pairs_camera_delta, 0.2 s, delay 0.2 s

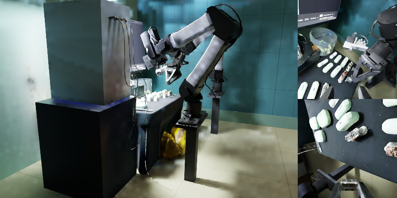R 108 -98 1283, -42 82 -40, 40 56 73, 24. L 36 -182 1164, 7 6 100, 91 -42 -4, 34. Camera 270, 0 -98 -21

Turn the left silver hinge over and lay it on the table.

R: position x=+0 y=-56 z=-4 rotation rx=-21.1 ry=-1.3 rz=+13.7 grip=-3 | L: position x=+32 y=-1 z=+28 rotation rx=+14.7 ry=+16.4 rz=+14.2 grip=-1
